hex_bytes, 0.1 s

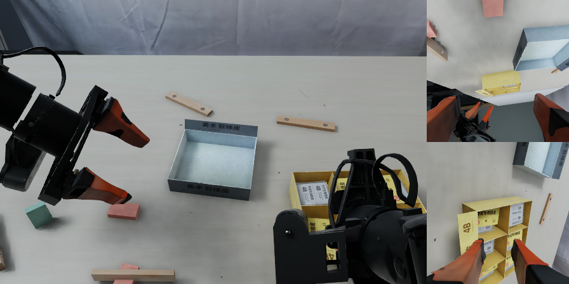R 146 373 236, 2 78 63, -3 -62 78, 33. L -112 354 313, 77 64 -3, 13 -11 98, 81. Camera 476, -1 71 71, 100 1 0

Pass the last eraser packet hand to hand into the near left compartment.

80081C7B37FE8007F765A8008008008008008002D8
